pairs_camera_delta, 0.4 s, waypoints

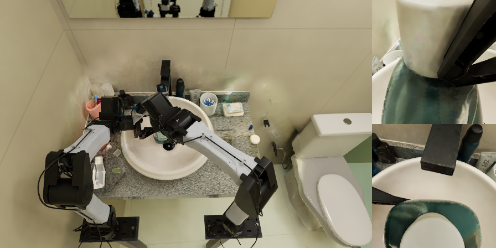R -74 -34 832, -15 -22 96, 98 -18 11, 41. L -114 -11 891, 92 -6 40, 24 88 -42, 70. Camera 940, 1 -55 -84

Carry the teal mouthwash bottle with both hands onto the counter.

R: position x=+0 y=-8 z=-16 rotation rx=+0.2 ry=-0.1 rz=+0.5 grip=-10 | L: position x=+2 y=-8 z=-21 rotation rx=+0.3 ry=+1.2 rz=+0.4 grip=-41
